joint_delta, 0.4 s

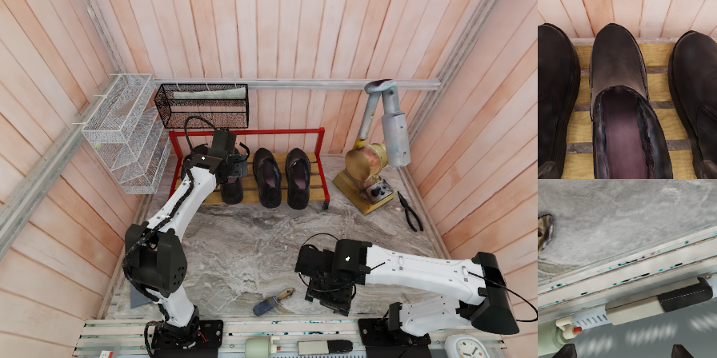R joints 71 80 64 -74 -9 93, 48 -79 132, -16 7 -98, -37 -93 0, 61. L joints -17 99 91 -38 -12 -12, 467 201 238, 71 1 -70, 1 -100 0, 91. Camera -120 78 871, 64 -2 -77, -1 -100 1

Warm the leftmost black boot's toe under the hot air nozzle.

R500500500500500500499 L600423417575569577501
